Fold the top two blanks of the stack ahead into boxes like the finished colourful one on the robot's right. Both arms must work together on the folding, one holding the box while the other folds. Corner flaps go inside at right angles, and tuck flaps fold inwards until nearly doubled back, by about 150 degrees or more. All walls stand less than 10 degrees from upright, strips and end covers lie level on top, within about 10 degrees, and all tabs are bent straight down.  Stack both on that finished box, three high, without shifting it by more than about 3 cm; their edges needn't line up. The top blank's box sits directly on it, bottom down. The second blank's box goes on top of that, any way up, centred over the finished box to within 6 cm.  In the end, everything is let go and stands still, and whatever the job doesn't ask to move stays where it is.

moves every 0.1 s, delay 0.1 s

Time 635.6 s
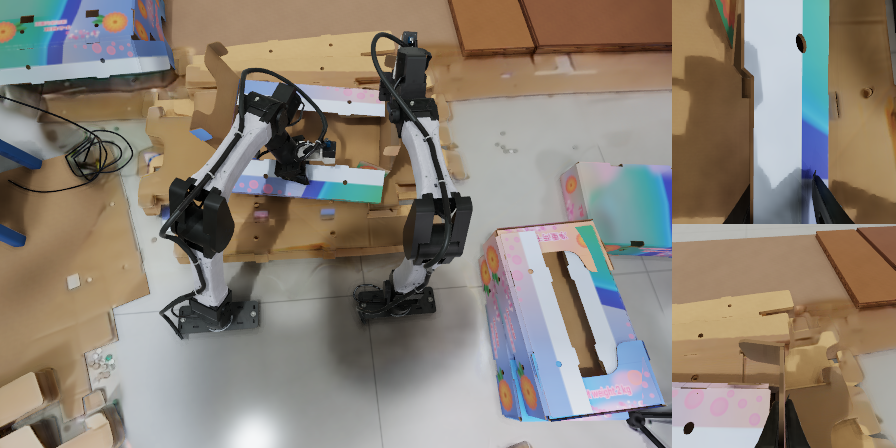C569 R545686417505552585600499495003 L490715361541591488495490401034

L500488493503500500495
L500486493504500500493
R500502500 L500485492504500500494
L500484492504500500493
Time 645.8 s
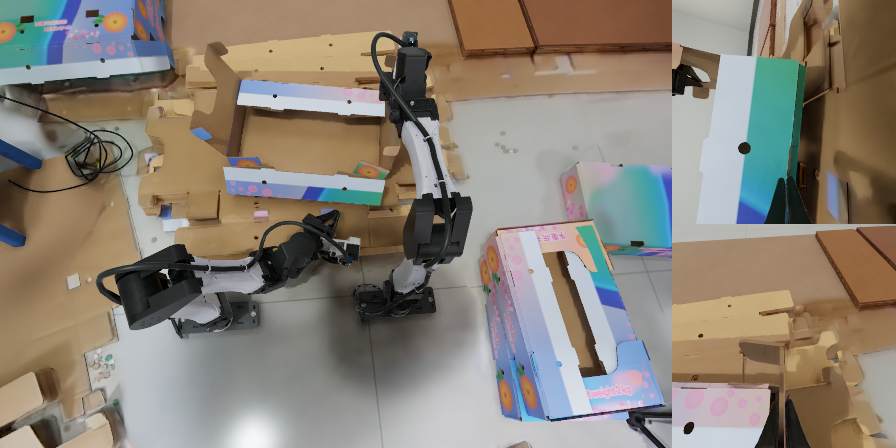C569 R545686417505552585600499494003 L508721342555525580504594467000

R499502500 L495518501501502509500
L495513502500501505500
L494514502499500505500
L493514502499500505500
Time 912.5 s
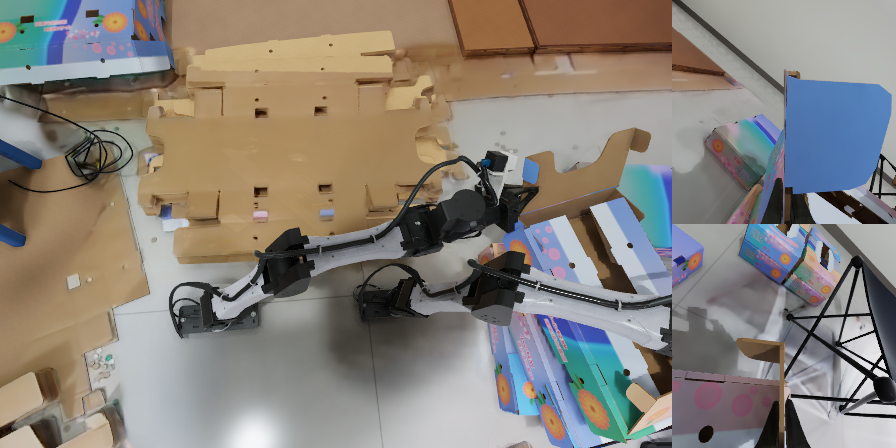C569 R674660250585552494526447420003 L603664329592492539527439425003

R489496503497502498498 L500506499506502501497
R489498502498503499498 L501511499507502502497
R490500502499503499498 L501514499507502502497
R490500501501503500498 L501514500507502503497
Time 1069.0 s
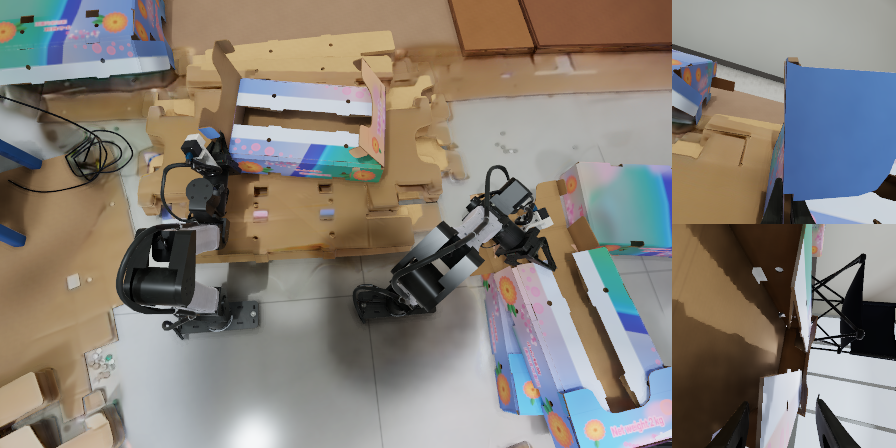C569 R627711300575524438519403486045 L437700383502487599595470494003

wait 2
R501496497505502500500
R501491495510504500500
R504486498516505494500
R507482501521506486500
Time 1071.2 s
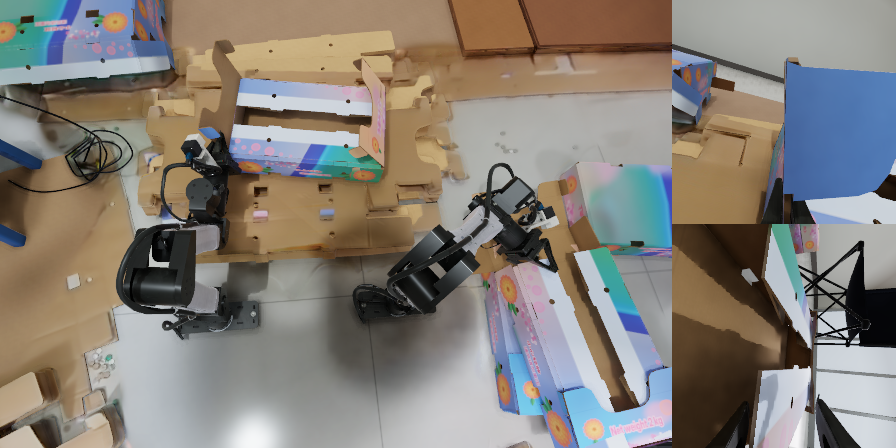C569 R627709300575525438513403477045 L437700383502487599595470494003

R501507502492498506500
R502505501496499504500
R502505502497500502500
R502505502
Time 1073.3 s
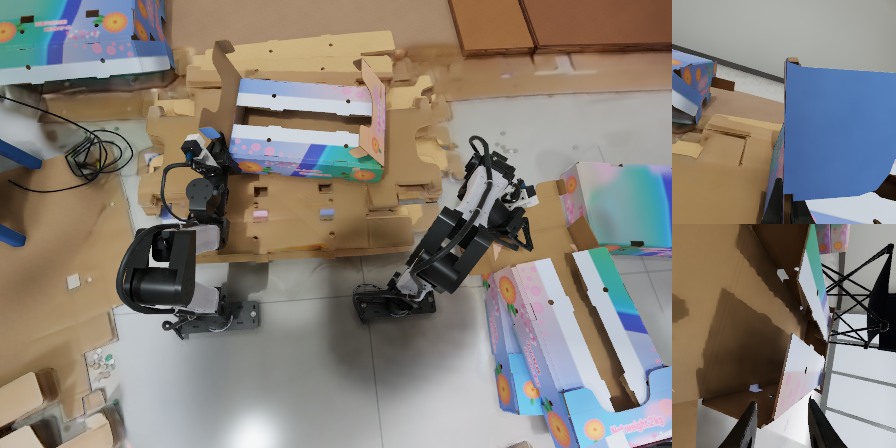C569 R614706312570543443527410465032 L437700383502487599595470494003

R474496513534509504489
R473496512534509505493
R471499509533509506491
R470501507532508507494
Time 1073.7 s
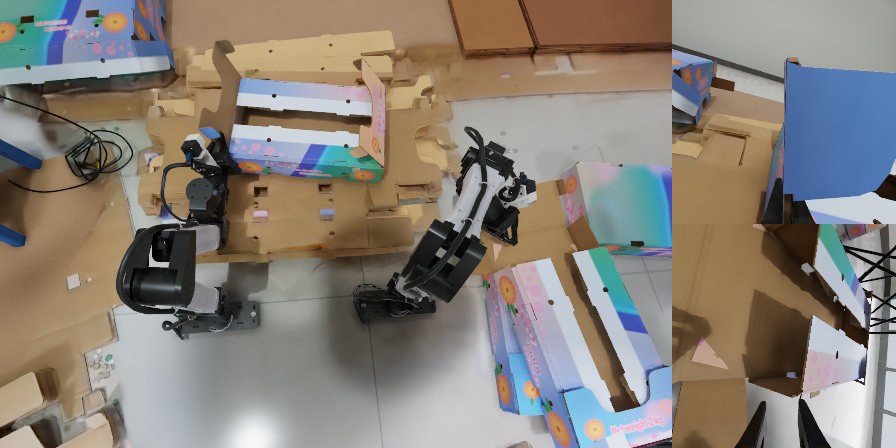C569 R607706316564562454526426438019 L437700383502487599595470494003

R468506502531508507493
R466512497530507508500
R463520492528507509500
R463524492528506509500
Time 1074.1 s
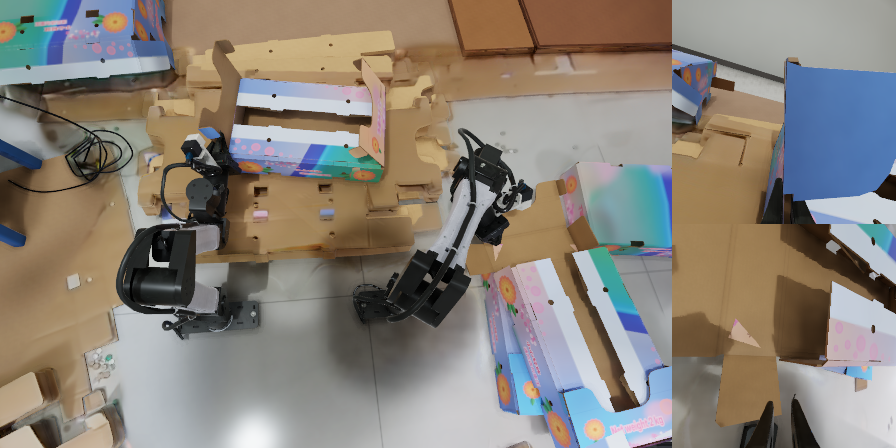C569 R598708316558576470525449418011 L437700383502487599595470494003

R463525492528506510500
R463524491528506510500
R464527492528505510495
R466530493528505510495
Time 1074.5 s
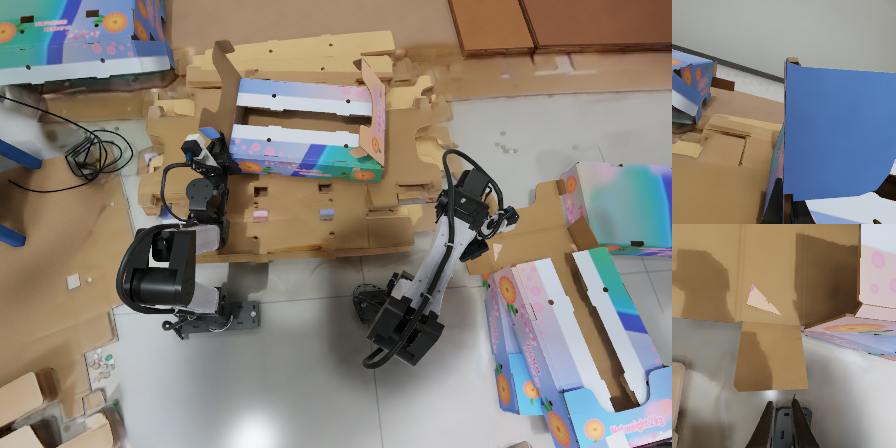C569 R587715312553585491523476406008 L437700383502487599595470494003

R480536498520504509494
R495540502514503507500
R500534503507501507500
R500526501503498506500
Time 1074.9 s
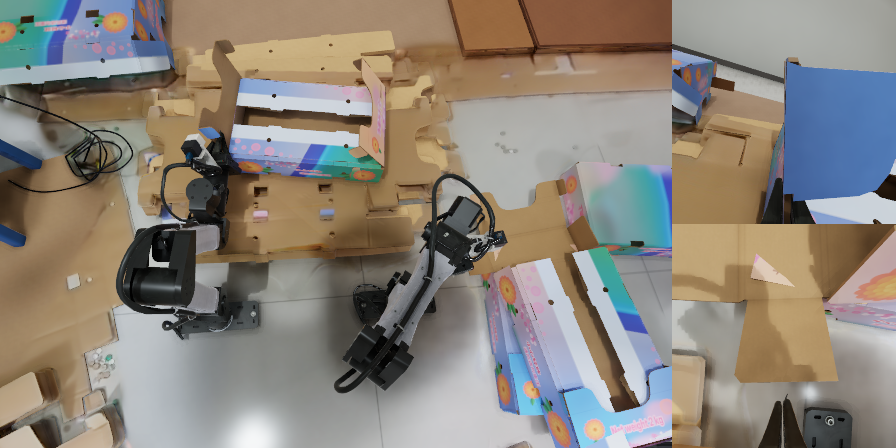C569 R584726311549587506517498401000 L437700383502487599595470494003

R502520503502497504500
R504521503501497503500
R504522502500497503500
R505513502500497504500
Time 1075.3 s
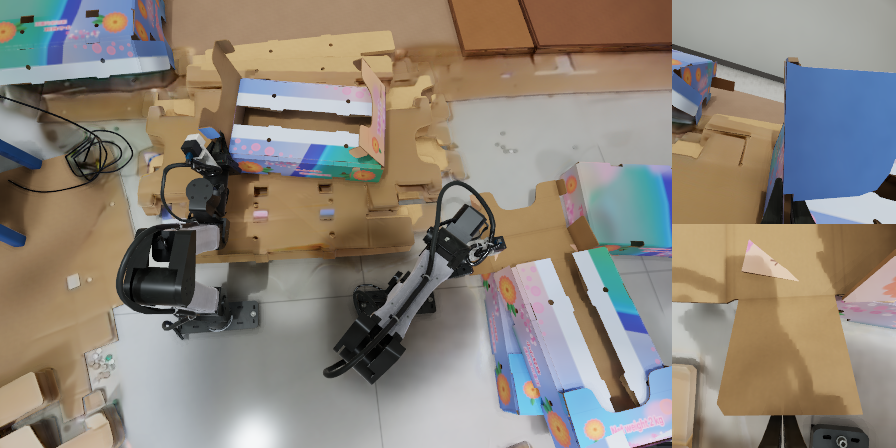C569 R586733312548587509517500401000 L437700383502487599595470494003

R507503501500498503500
R507491501
R507482502
R510472504
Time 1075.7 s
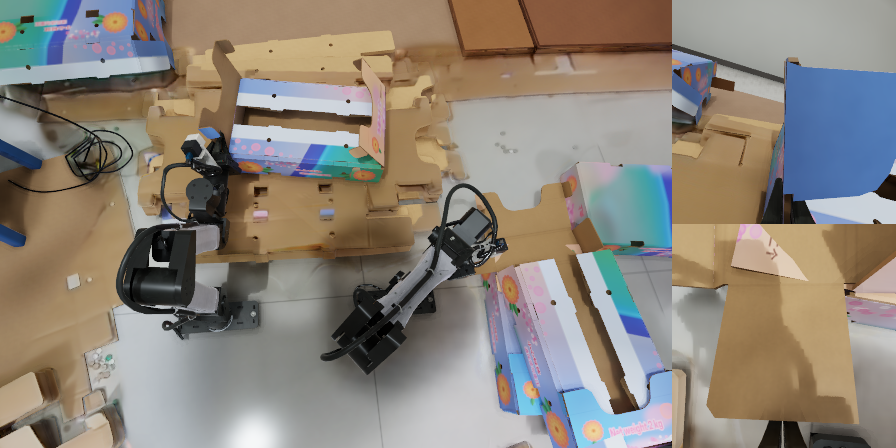C569 R588735312545589508518499402000 L437700383502487599595470494003

R512469504
R513470504
R513473504
R514476505
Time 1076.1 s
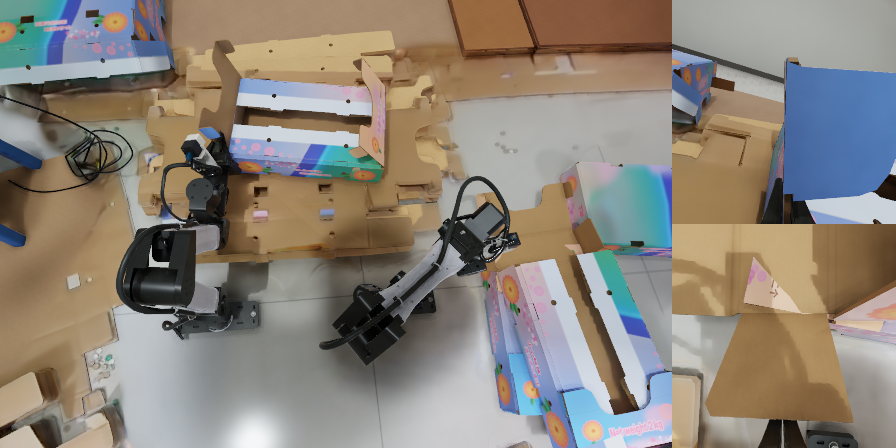C569 R592727312546588507517499401000 L437700383502487599595470494003

R516478506502498501500
R510484505502498501500
R504489504502497501500
R500492504503497500500
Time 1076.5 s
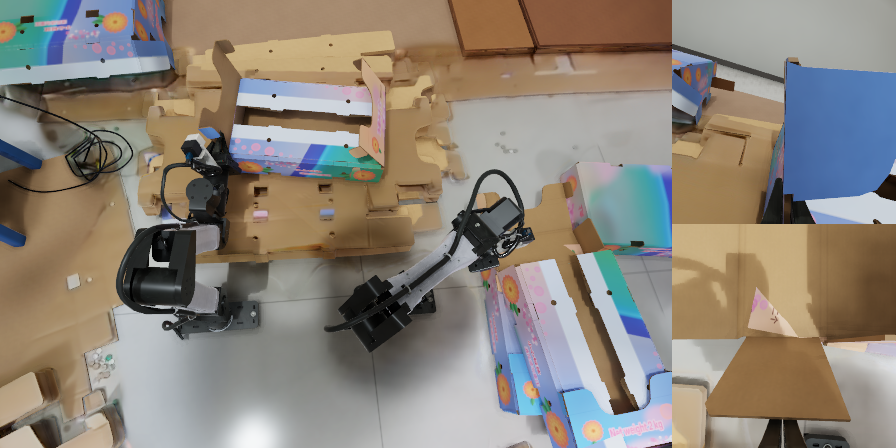C569 R597723313546589506517498402000 L437700383502487599595470494003

R500491503503498500500
R500491503503499500500
R500491503504499500500
R500493503503499500500
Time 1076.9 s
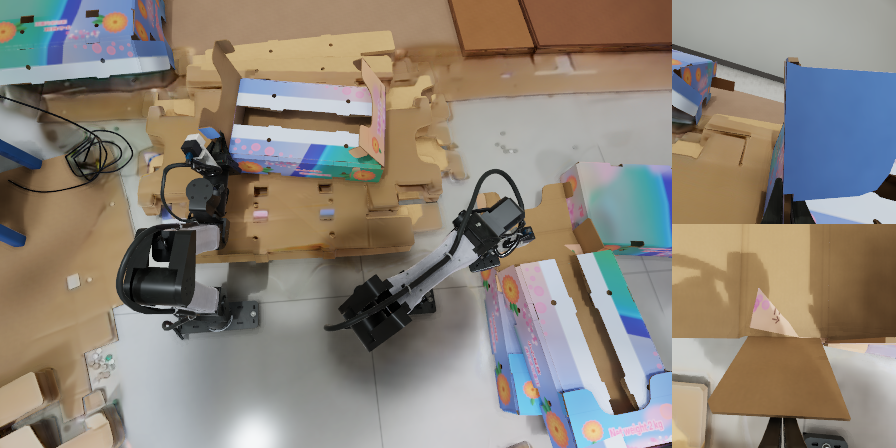C569 R597722313545589507518499402000 L437700383502487599595470494003

R499497502
R499499501
hold
hold
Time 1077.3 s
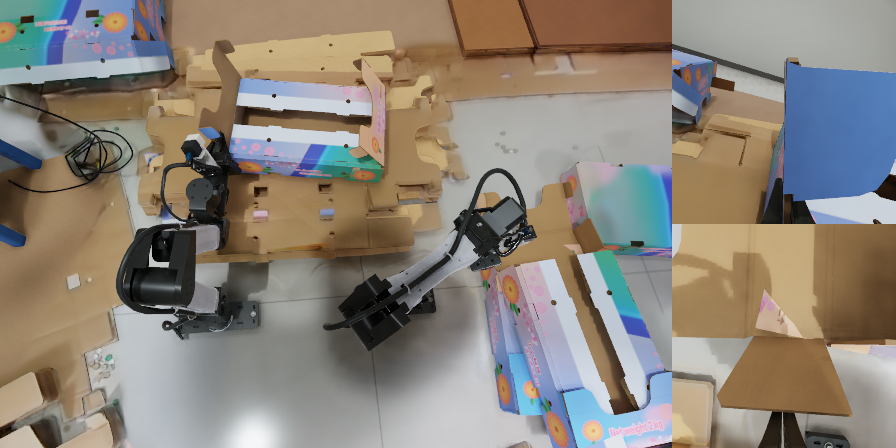C569 R597721314545589509519501402000 L437700383502487599595470494003

hold
R506497501
R512495502
R516494503
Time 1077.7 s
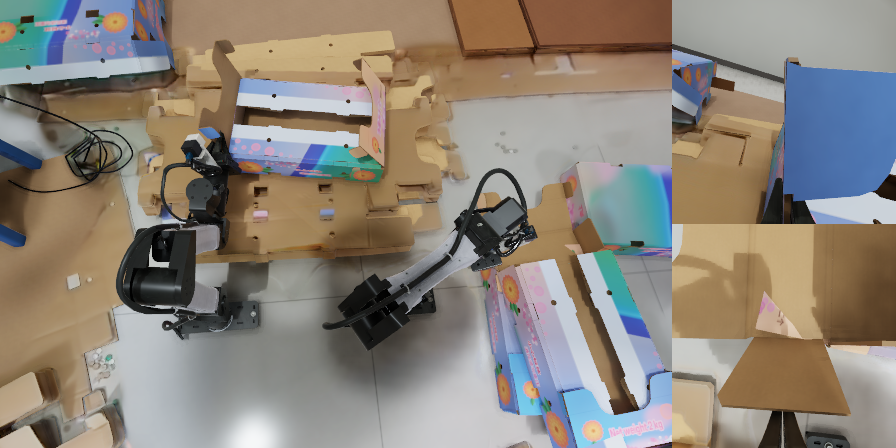C569 R597720314545589510519501402000 L437700383502487599595470494003

R517497504
R516498504
R515498505
R513499504
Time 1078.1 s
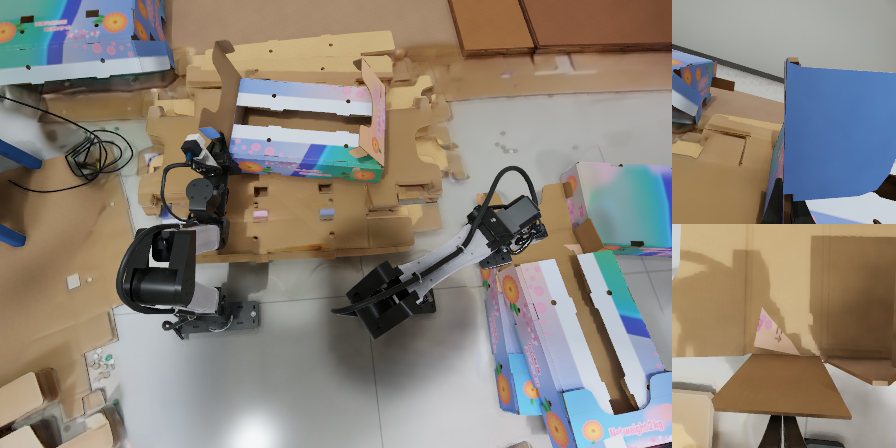C569 R602720314543590508518500402000 L437700383502487599595470494003

R512498504
R508499503
R505499503
R494488502
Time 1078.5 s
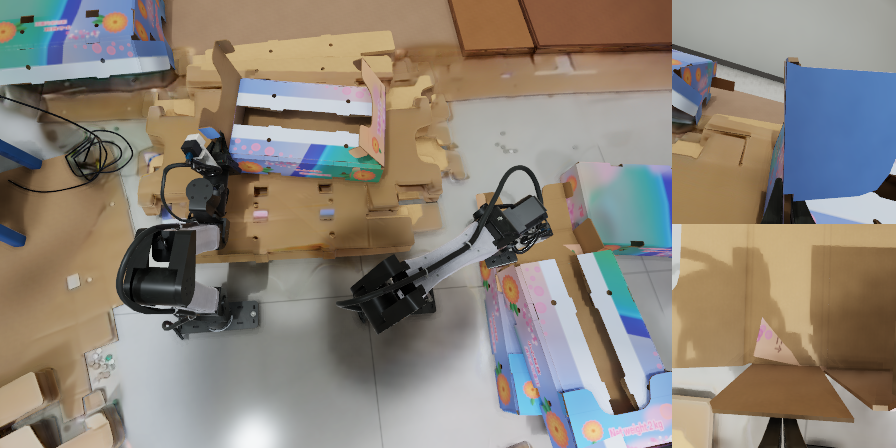C569 R604720315543590508519500402000 L437700383502487599595470494003

R484476501
R488462505500500497514
R499453511500501494505
R515466520493500491500
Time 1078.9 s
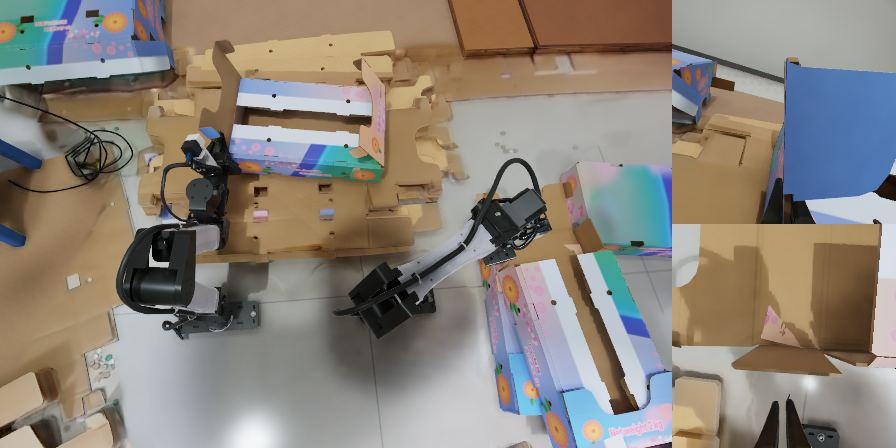C569 R600711315542590509522500402005 L437700383502487599595470494003

R523484526486499490500
R527500527480499490508
R531504526478500488508
R533501526478500485506
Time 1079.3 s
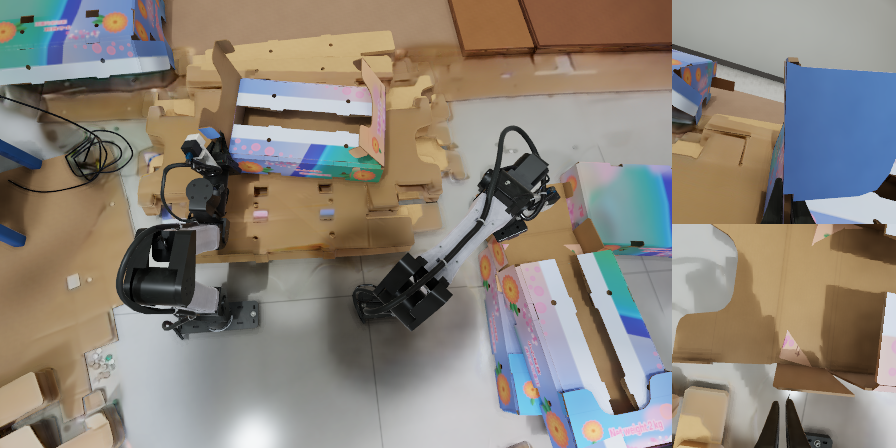C569 R606707326548588500528485405005 L437700383502487599595470494003

R534498527479499483500
R534498527479498482505
R534498527478498482500
R533497528478497483505
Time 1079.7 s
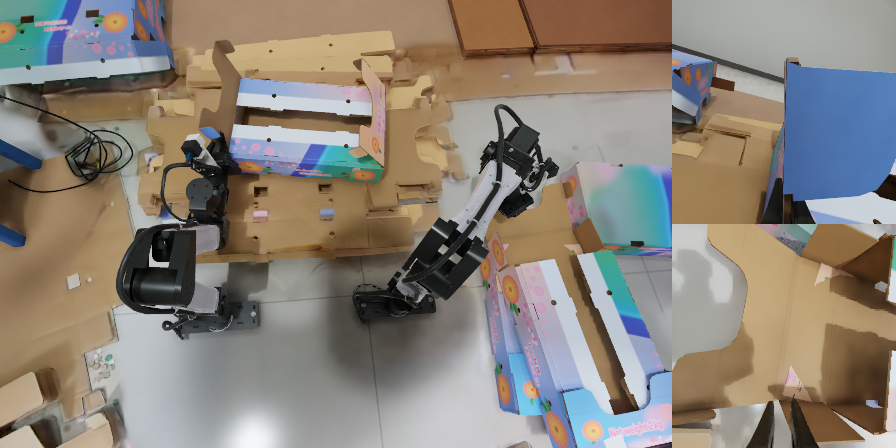C569 R615709336558580484529462412011 L437700383502487599595470494003

R533497530477496483500
R531499529477495483506
R530501528477494483505
R526505523476494484508
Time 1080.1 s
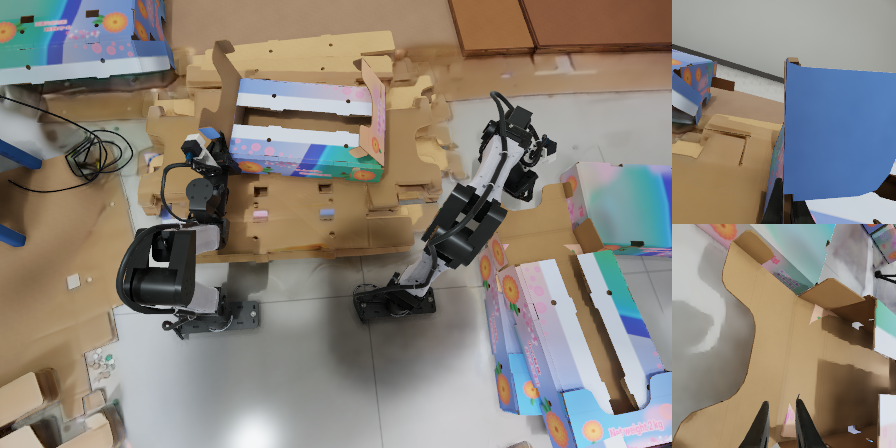C569 R625710347569567472527440425018 L437700383502487599595470494003

R523508520475494484506
R520512517475494484509
R518514516474494484506
R514515512474494486508
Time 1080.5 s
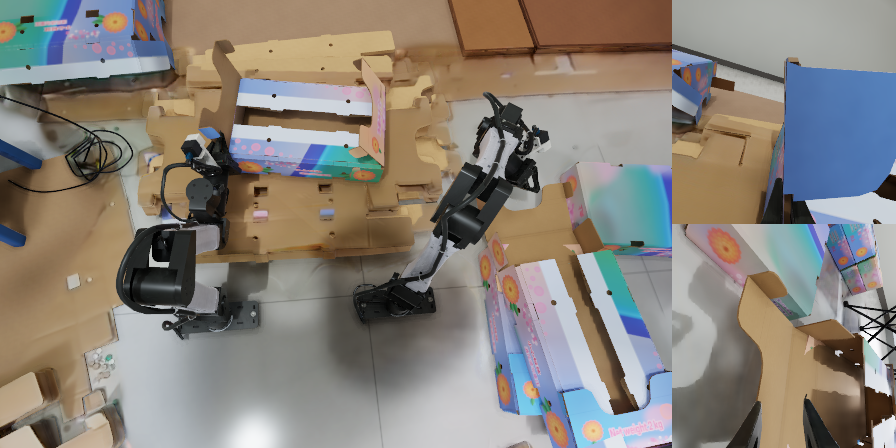C569 R634715355579550466523423440029 L437700383502487599595470494003

R509517507474495488506
R504517502475496491500
R500517498477497493500
R497516496480498495500
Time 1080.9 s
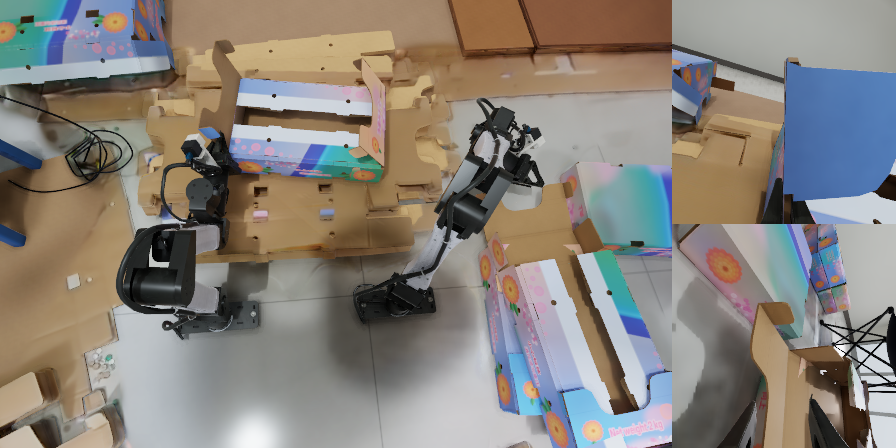C569 R639720360587534464515412454035 L437700383502487599595470494003

R495515495482498496500
R494516496485498496500
R494516496485499497500
R493517496485499497500
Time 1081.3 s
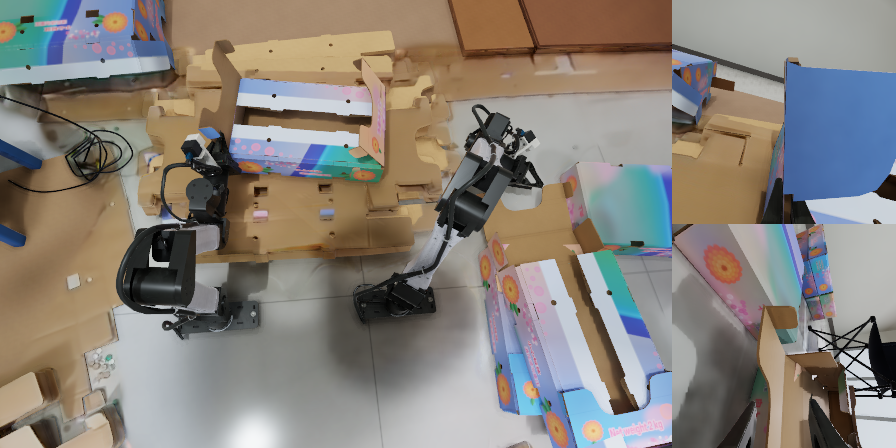C569 R640722360589526463512408463035 L437700383502487599595470494003

R494517497486499497500
R493514495487499498500
R492512495488500500500
R492510495490500500500
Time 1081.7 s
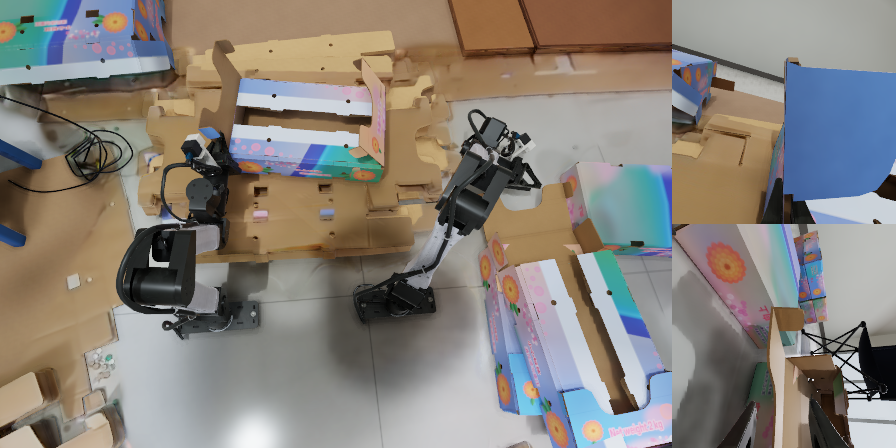C569 R640724360590521463510405469035 L437700383502487599595470494003

R492509496493501500500
R493508496495501499500
R493508497496501498500
R495505498
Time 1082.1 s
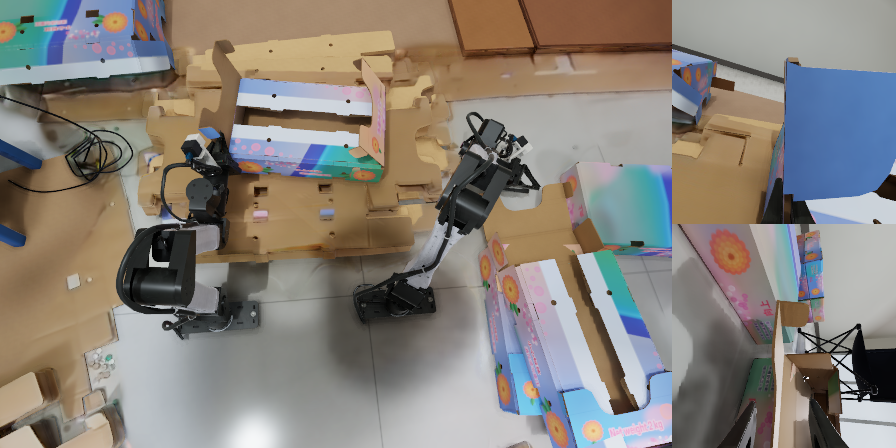C569 R639726359590520462511404475035 L437700383502487599595470494003

R496504498
R498502498
hold
hold
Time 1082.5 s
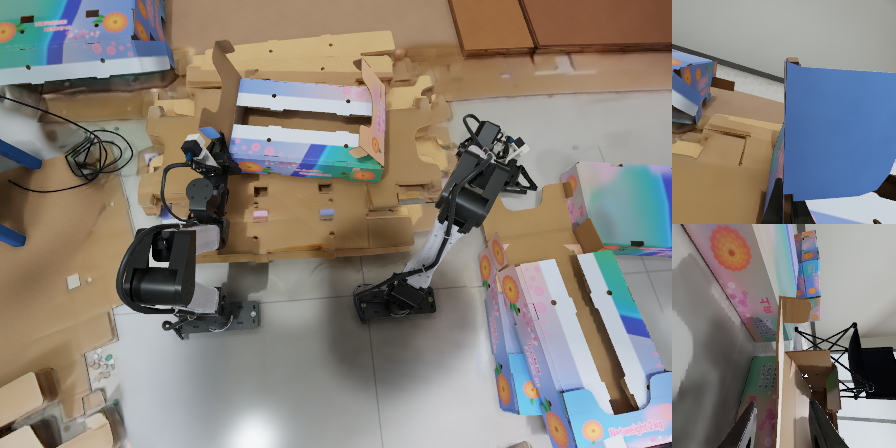C569 R638726359590518461509403476035 L437700383502487599595470494003

hold
hold
hold
R500489500500496508500
R499476499501492515500
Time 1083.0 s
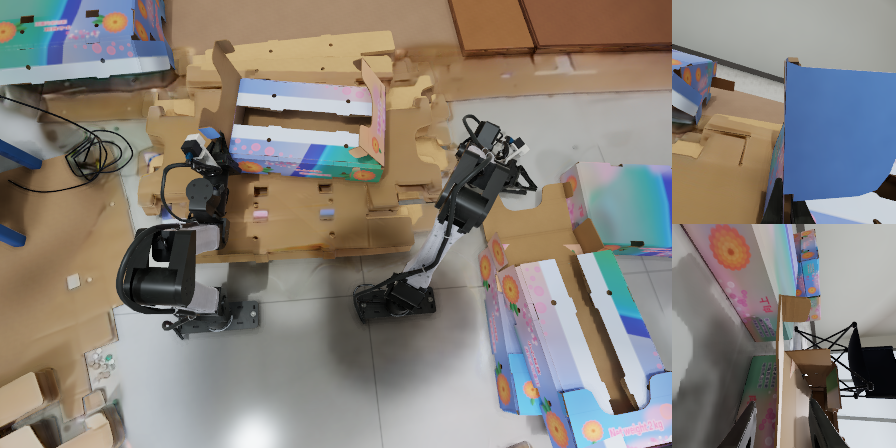C569 R638727359590518460510403478035 L437700383502487599595470494003

R496466496504489519500
R494454494509488519500
R490456488509488520500
R487467482507488522500
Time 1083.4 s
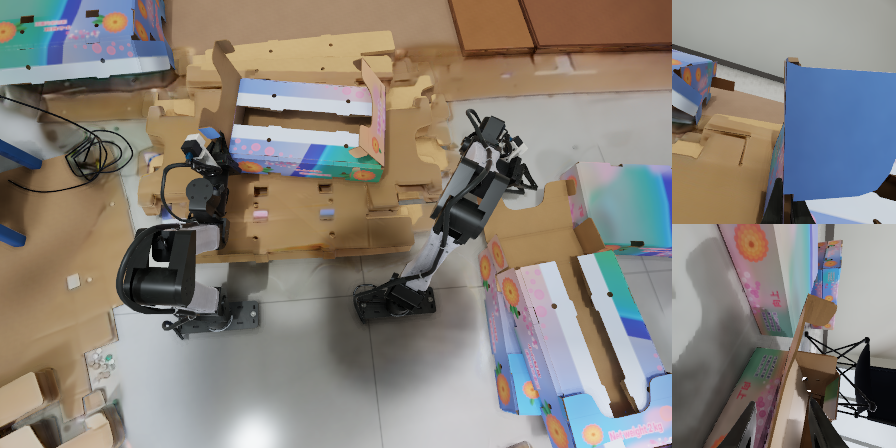C569 R634720356588535468530407482035 L437700383502487599595470494003

R485476479506487524505
R482479479505486524505
R480481478505486524500
R479483479506485524500
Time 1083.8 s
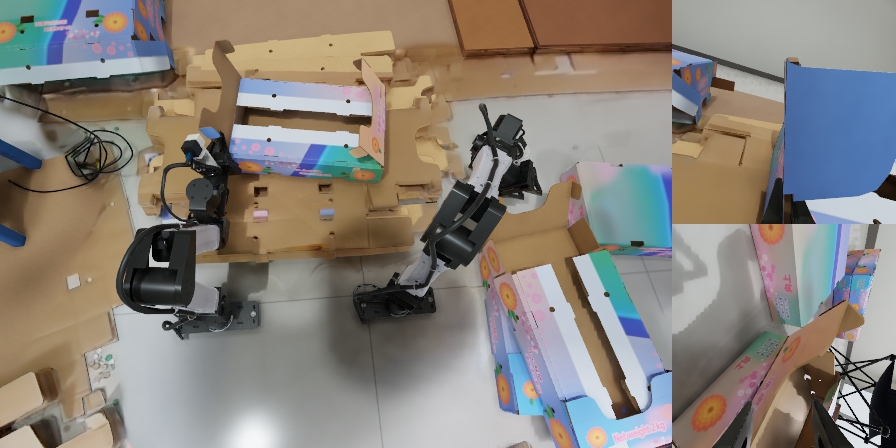C569 R629713348580556477554417484040 L437700383502487599595470494003

R479486479506485524500
R478488479507485524500
R477489480507484523500
R477488481508484523500
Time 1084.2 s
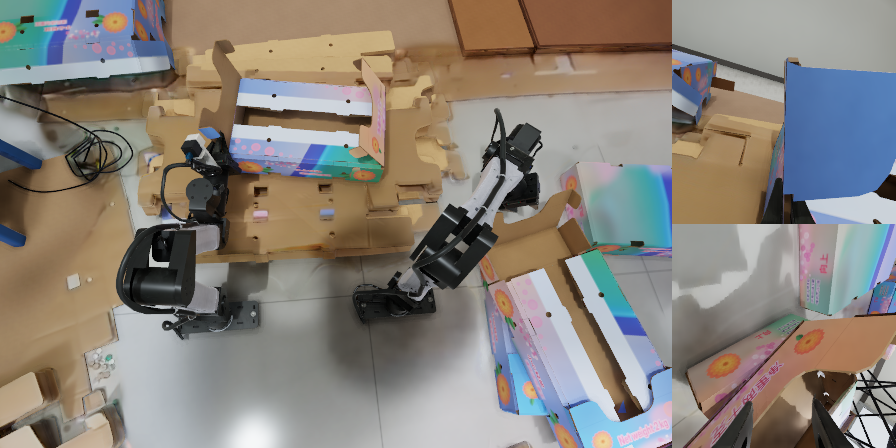C569 R623711338564575484575434490040 L437700383502487599595470494003

R477487481508483522500
R478486483509483522500
R478483485510482521500
R478483486511482520500
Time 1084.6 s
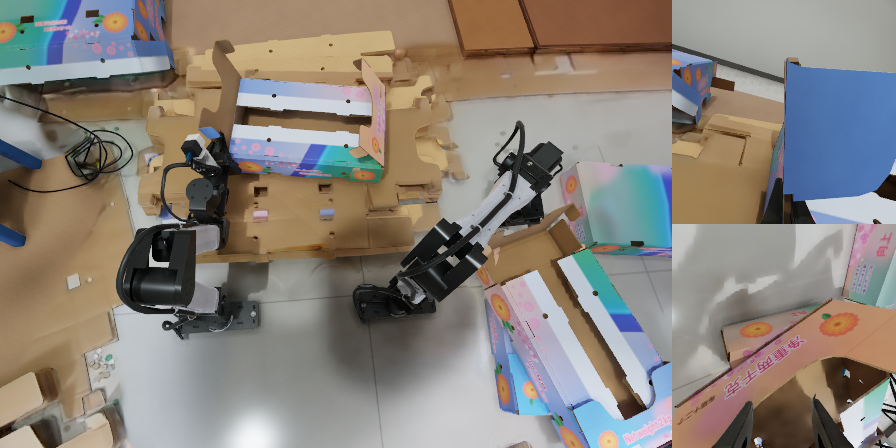C569 R616711327542590489590457497040 L437700383502487599595470494003

R484483495511485512500
R486483497510486510500
R486483496509487510500
R487483493509488510500
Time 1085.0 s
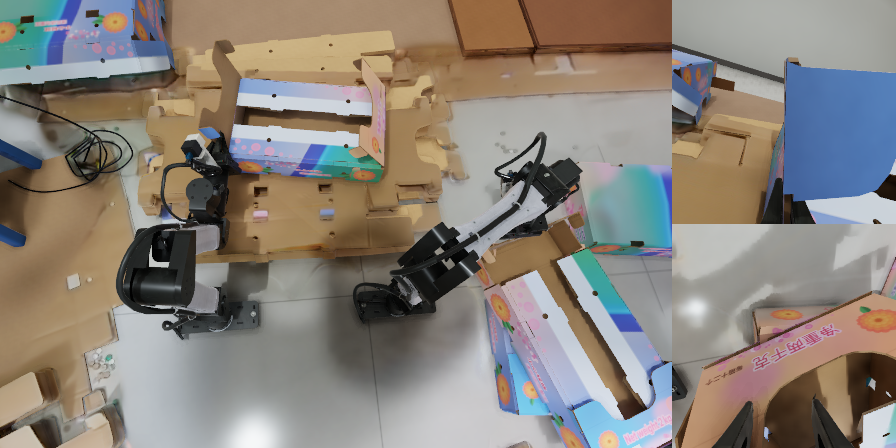C569 R610710320525597495597475505040 L437700383502487599595470494003

R492485499509490506500
R494490502509491504500
R495493502508493503500
R495496501507494504500
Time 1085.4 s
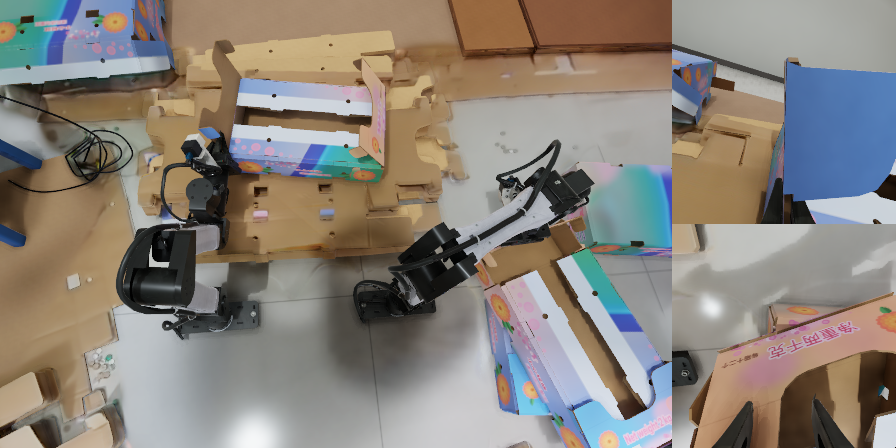C569 R608710318517599500598483510040 L437700383502487599595470494003

R494498500506494504500
R494500499505495504500
R493502497504495505500
R493503496503496505500
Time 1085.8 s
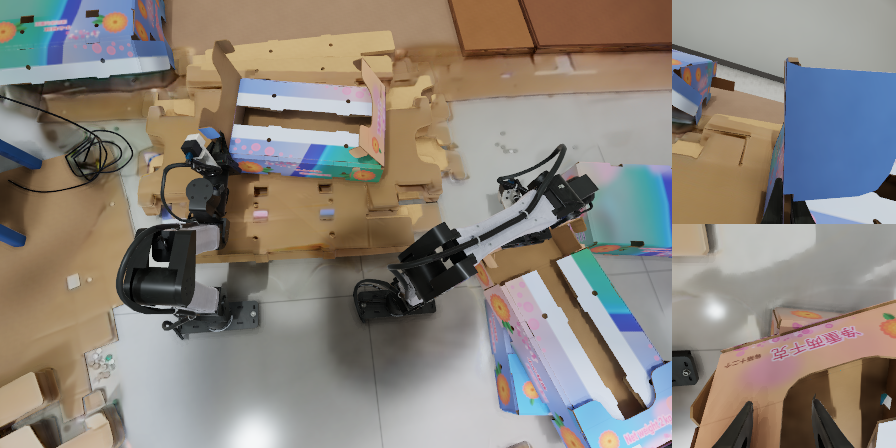C569 R608710317514599504598485513040 L437700383502487599595470494003

R493503496502496504500
R493503496502497504500
R494503496501498503500
R494502496501499503500
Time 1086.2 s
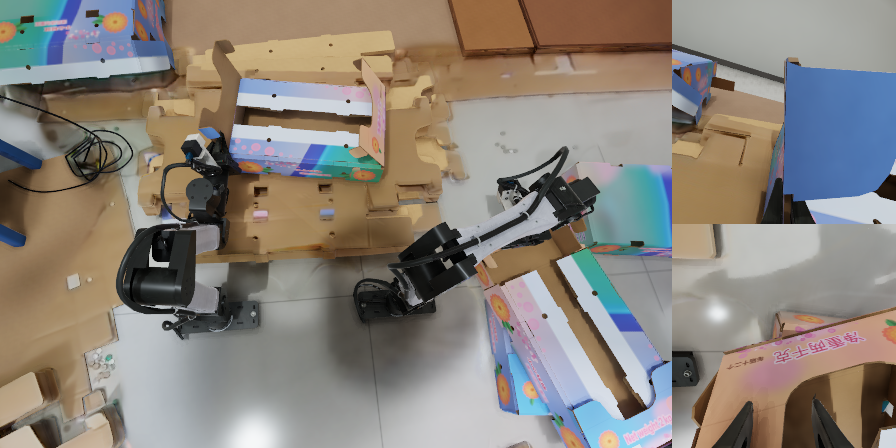C569 R607710318512599506598487515040 L437700383502487599595470494003

R494502496501499503500
R495502495
R495502495
R496501496
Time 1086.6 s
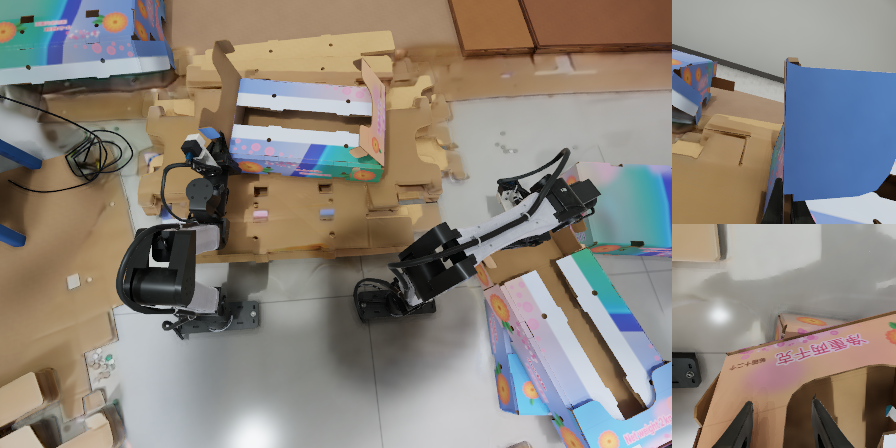C569 R607710318511599508598488515040 L437700383502487599595470494003

R497501495
R498501495
R498500496
R499501497
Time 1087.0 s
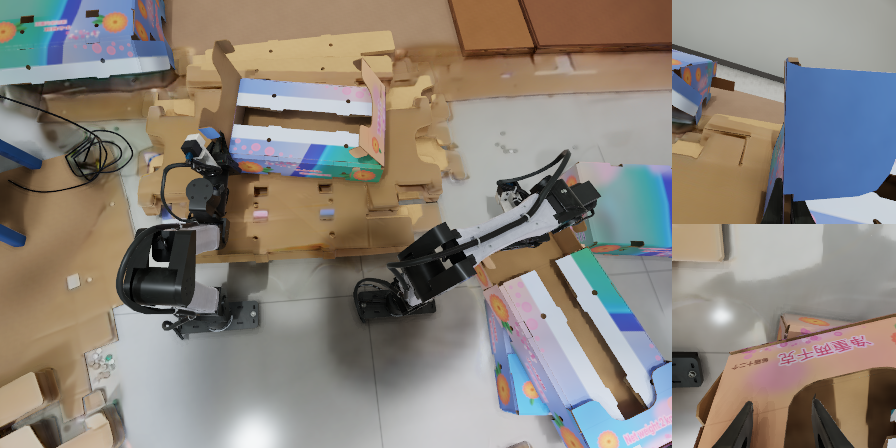C569 R606710317510599508598489516040 L437700383502487599595470494003

R500501497
R500500498
R500500498
R501500498
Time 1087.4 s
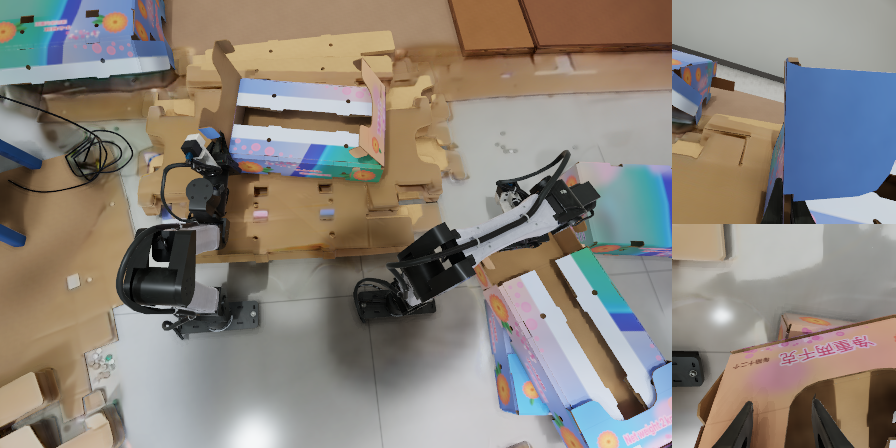C569 R606711317509599508598489516040 L437700383502487599595470494003

R501500498
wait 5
R497496509
R493493519499500499500
R494482522501500494500
R498471525506501490500
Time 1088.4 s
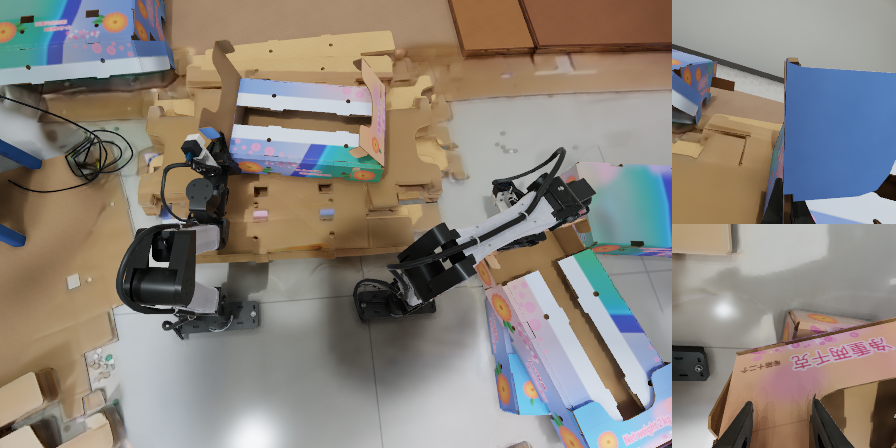C569 R603711318508600504598491518040 L437700383502487599595470494003

R502459521509502486500
R503451519511502482500
R503447517512502480500
R502448516512501481500
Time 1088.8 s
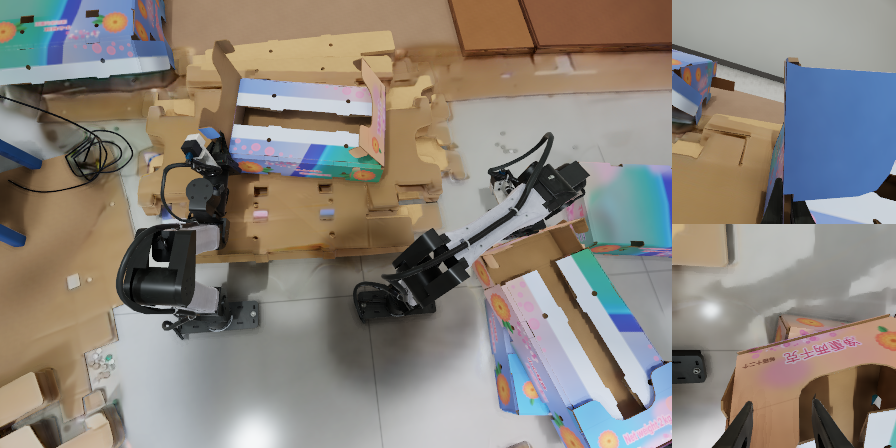C569 R603703321518598506597481517040 L437700383502487599595470494003

R504459514514507486500
R507469512516512491500
R509475512518516493500
R511475513520517494500
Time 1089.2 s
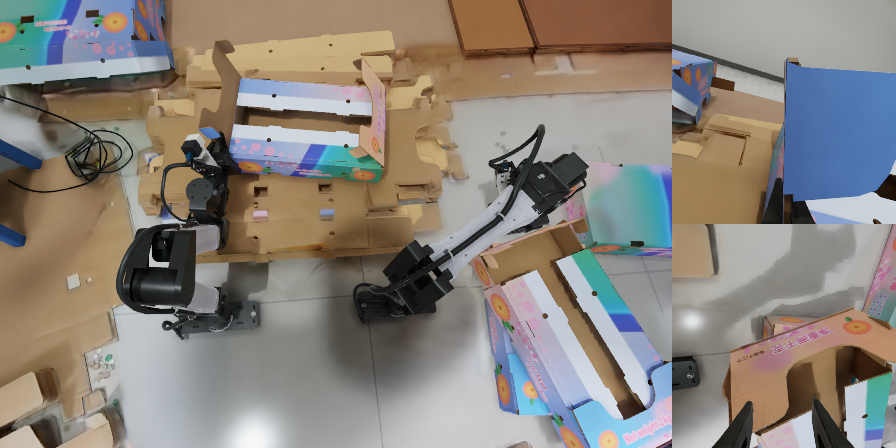C569 R603696322529595510595470510040 L437700383502487599595470494003

R509475513521518494500
R508476514522518495500
R508477514522518495500
R507480513522518497500
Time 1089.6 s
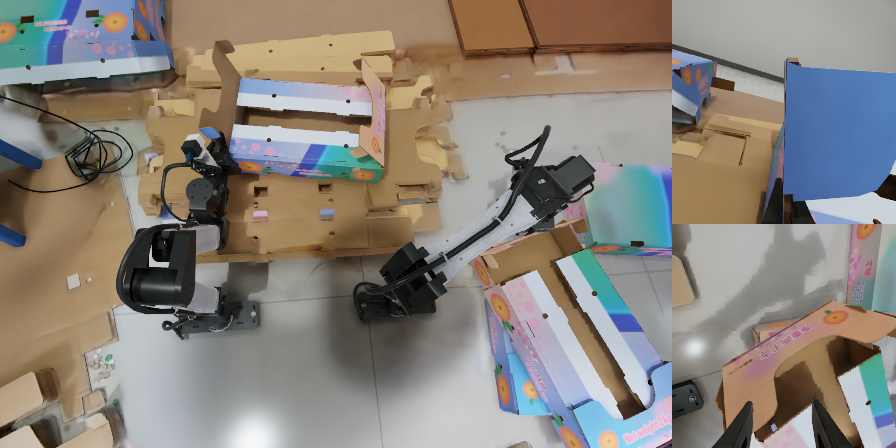C569 R607693322536592516593466488040 L437700383502487599595470494003

R506482512522518497505
R506484511522518498505
R506484511522517497500
R506485511521517497500
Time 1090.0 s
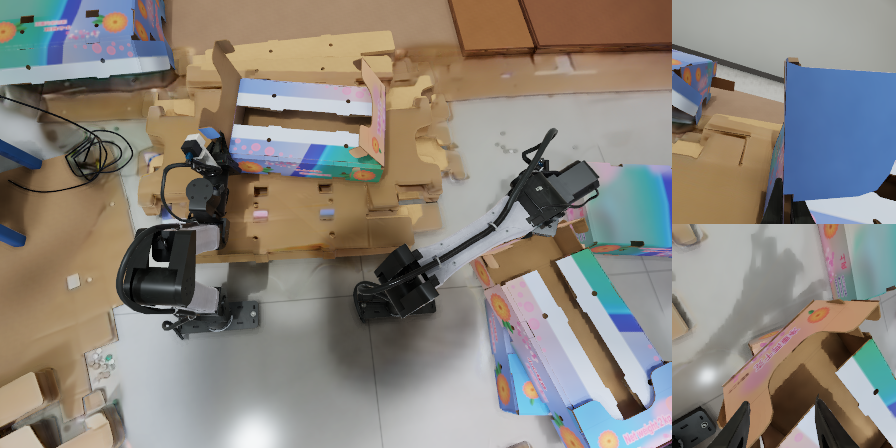C569 R610691322542588521588467465044 L437700383502487599595470494003

R506485511521517498500
R506486510521518498500
R507487509522518497500
R506487509522517497500
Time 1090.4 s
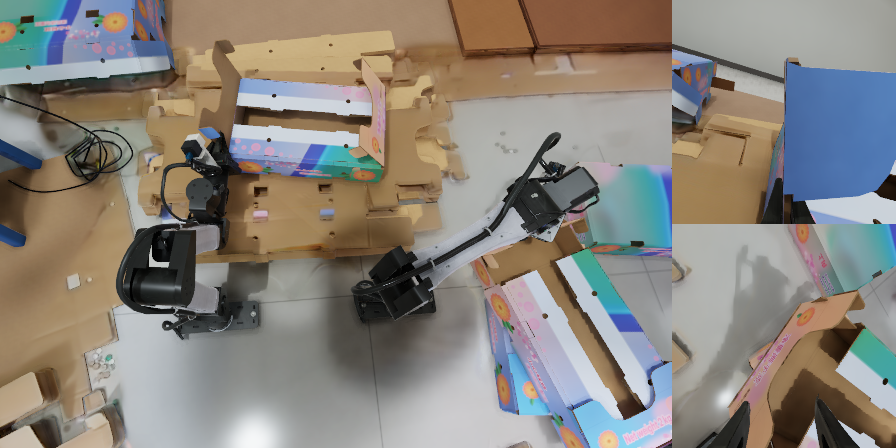C569 R613691322548584525578471445044 L437700383502487599595470494003

R506488508522517497500
R507488508521517497500
R507490508521517498500
R508490507521517497500
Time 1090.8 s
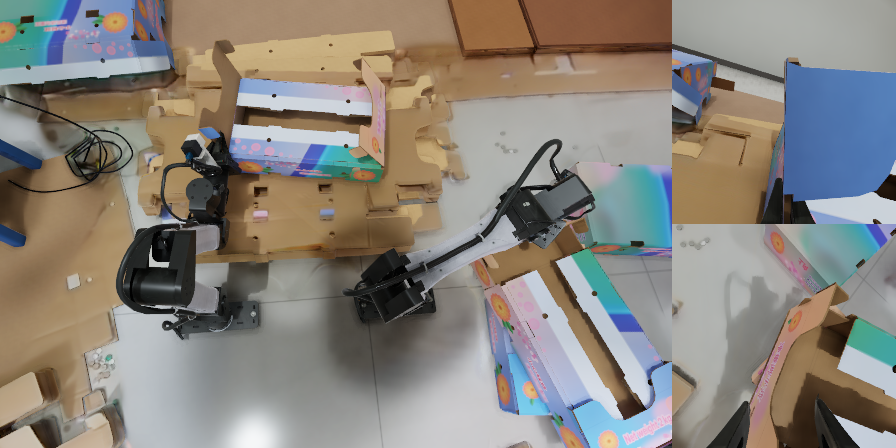C569 R615692322555579527566479428044 L437700383502487599595470494003

R509491506521518497505
R509491506520518497505
R513494507520518497500
R515496507519517496500
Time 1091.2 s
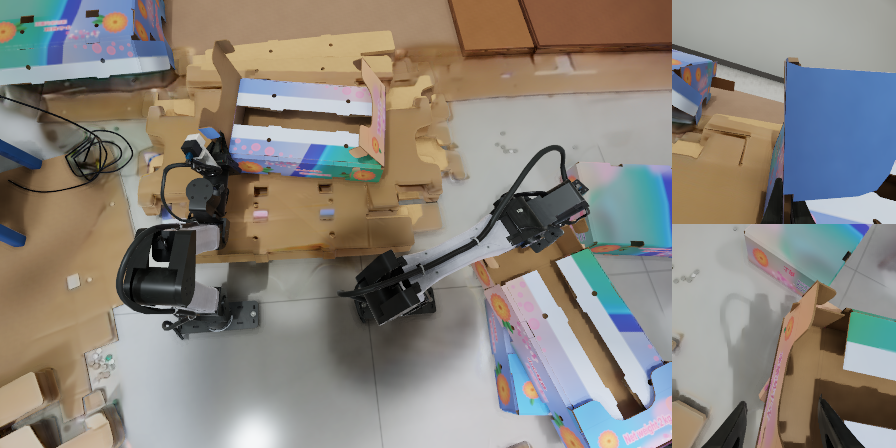C569 R619695322561575528551490415049 L437700383502487599595470494003

R512494507516513497500
R510493507512508497500
R510491509509505496500
R510493510507502497500
